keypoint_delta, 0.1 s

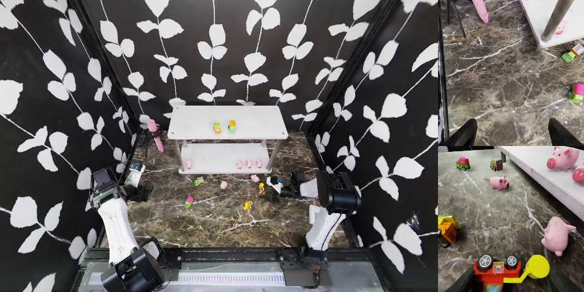R 240 887 419, -89 38 26, 29 2 96, 70. L -319 727 356, 15 77 62, 97 0 -24, 77. Camera 906, 1 78 63, 100 -1 0

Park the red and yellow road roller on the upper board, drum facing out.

R500499501502500505499499496 L500500500505500499496500501
